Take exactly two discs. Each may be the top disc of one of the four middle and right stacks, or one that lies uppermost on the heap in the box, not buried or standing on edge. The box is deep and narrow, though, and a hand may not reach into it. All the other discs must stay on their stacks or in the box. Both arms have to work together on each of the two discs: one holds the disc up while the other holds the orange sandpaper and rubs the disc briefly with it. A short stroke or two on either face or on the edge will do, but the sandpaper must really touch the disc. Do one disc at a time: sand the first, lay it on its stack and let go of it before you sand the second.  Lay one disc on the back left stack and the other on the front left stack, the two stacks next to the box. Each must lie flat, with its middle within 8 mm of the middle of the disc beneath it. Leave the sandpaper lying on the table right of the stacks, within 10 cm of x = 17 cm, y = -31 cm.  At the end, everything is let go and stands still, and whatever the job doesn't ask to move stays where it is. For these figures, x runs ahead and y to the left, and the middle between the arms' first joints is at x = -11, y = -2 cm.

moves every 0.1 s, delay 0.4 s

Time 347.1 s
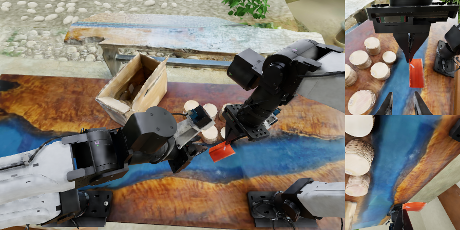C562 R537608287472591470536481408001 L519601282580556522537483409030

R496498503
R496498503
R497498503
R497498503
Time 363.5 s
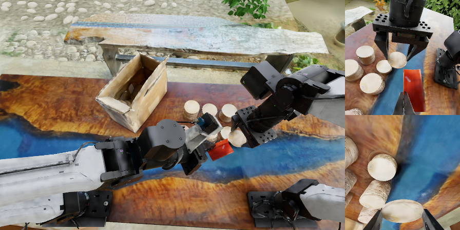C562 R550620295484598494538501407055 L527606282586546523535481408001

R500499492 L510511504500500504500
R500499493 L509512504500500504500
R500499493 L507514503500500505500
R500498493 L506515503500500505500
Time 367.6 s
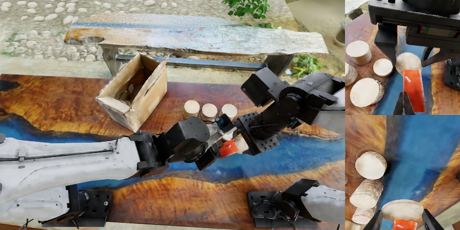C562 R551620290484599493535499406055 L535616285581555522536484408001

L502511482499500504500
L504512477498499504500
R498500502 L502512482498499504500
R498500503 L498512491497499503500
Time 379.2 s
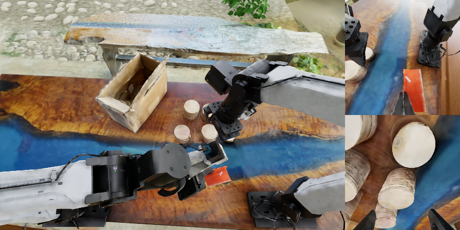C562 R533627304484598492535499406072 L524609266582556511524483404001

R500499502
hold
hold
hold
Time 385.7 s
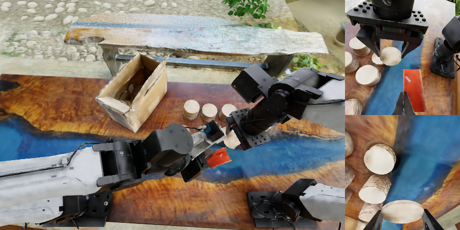C562 R547620293483598495533500406054 L527609279581555520535483408001

R505500495 L514502507
R504499495 L513503506
R504499495 L513502506
R504499495 L511499505
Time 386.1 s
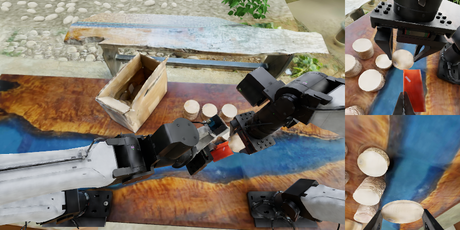C562 R548620291484599494534500406054 L529611282581555522536483408001

R504499495 L512500505
R504499495 L512501505
R504500496 L511500505
R502500497 L508499504
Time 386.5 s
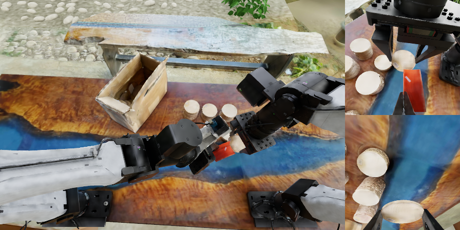C562 R549620291484599494534500406054 L531613283581555522536483408001

L507496504
L507496504
L507497503
L507497503
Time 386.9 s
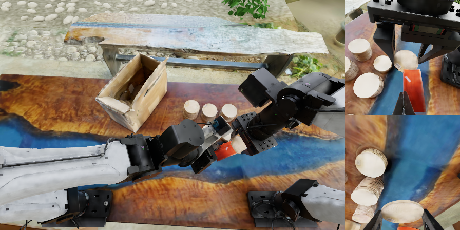C562 R549620290484599494535499406054 L532615283581554522536483408001

L507497503
L507497503
L507497503
L506497503
L505498503
L502500502
L502501502
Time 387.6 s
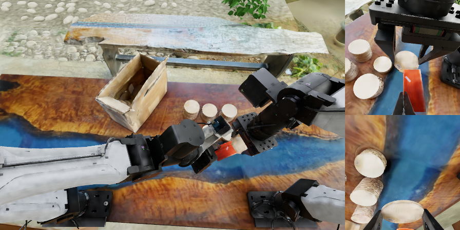C562 R550620290484599493535499406054 L533614283581554522536483408001

L501501502
L501501502
L501501502
L501501502
L501501502
L501501502
L501501502
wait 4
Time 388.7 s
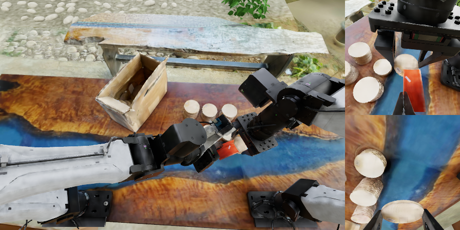C562 R550620290484599493535499406054 L534614284582553523536484408001

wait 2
L500506500499500502500
L500512500499500503500
L500516499498500504500
L499517499498500504500
L496512503498500503500
L493511507498500504500
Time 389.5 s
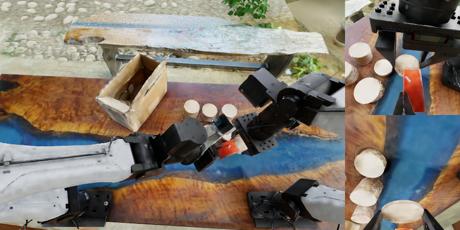C562 R550620290484599493535499406054 L534614285581553523536484408001

L491511509498500504500
L491511508499500504500
L496511495498501504500
L500511483498502504499
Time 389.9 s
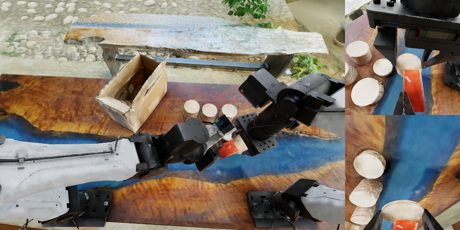C562 R550620290485599493535499406054 L535616285581554522536484408001

L503511475498502504499
L504511471498501504499
R499499502 L502511478497500504499
R499499503 L497511489497498504499
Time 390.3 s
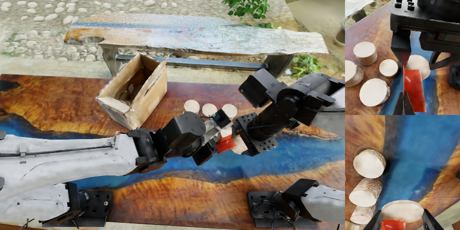C562 R550620290485599493535499406054 L534616289581554524537484409001

R499499503 L492512504497498504499
R499499503 L489511512498498505499
R499499502 L487511516498499505499
R499499502 L485511520498499505499
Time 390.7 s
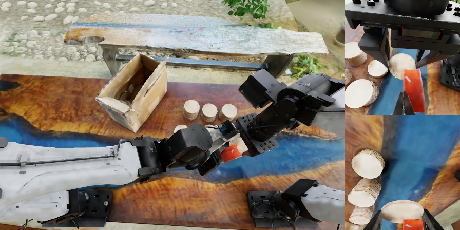C562 R550620289485599492535498406054 L537616282582554521534485407001

R500499502 L489511510498501504499
L492511501498502504499
L498511487498503504499
L501511478497502504499
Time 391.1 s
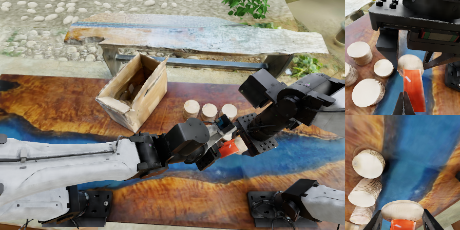C562 R550620289485599493535498406054 L535616287581554524537484408001

L503511473497502504499
L505511469497501504499
L500511481497500504499
L495511495497498504499
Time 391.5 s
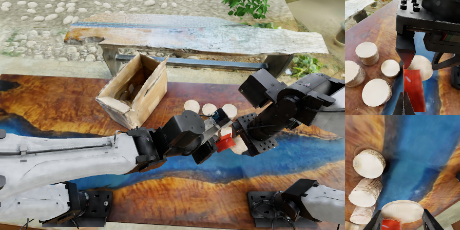C562 R550620289485599493535499406054 L534616289581554524538485409001

R499499502 L491511506498498504499
R499499501 L490511509498498504499
L490500507498498503499
L491489502499499502499
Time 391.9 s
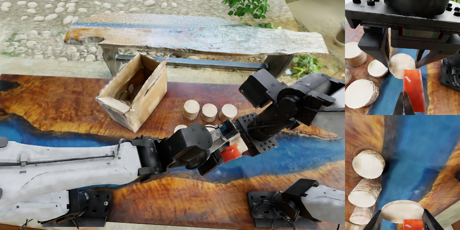C562 R550620289485599493535498406054 L537616282582554521534485407001

L486479489499503501499
L480469480499505500499
L480468478499506499499
L476480469498508502499
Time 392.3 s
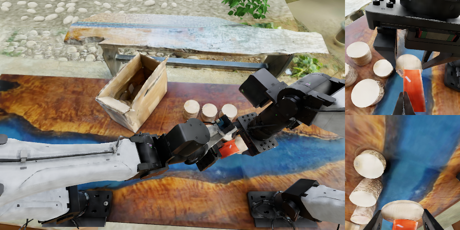C562 R550620290485599493535499406054 L536616285581554523536484408001

L472496462497510506499
L469505455496512508499
R494500502500499500490 L475520455496510508499
R488500504 L484533459497507507499
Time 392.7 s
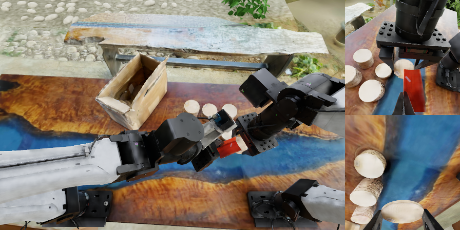C562 R550620290485599493535499406054 L532605283584550522534484407001

R475500509500498500490 L490533471497504506499
R465503513499497500490 L493522485498501504499
R466504513 L496508497
R465504514500499500490 L497505499
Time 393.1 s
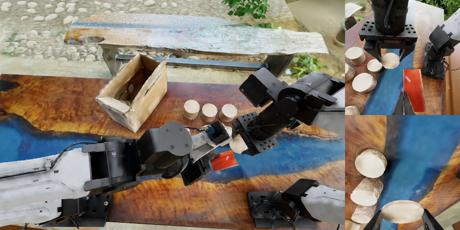C562 R549619290484599494536500407054 L526604270584553512524484404001

R463503514500499499490 L496506499
R460503514 L495507498
R459505515499499499490 L495507498498498502499
R460505515499499499490 L495508498498498502499
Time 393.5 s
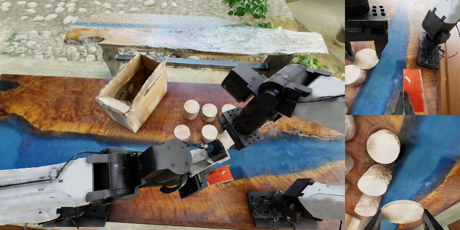C562 R538619294484598493541500409054 L525607267583555510522484404001

R462506514 L495507498
R465510512499499498490 L495508498
R471513509 L495507497
R477515507499500498490 L495508497
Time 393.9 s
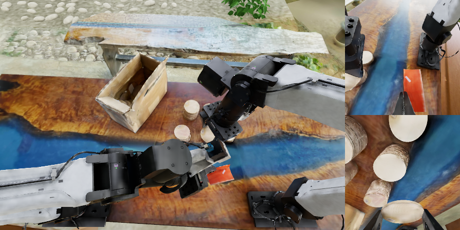C562 R526618299483598492544501410054 L525607267583555510522484404001

R483514505 L495508497
R488516504 L495508497
R490517503 L495508497
R492518502 L495508497
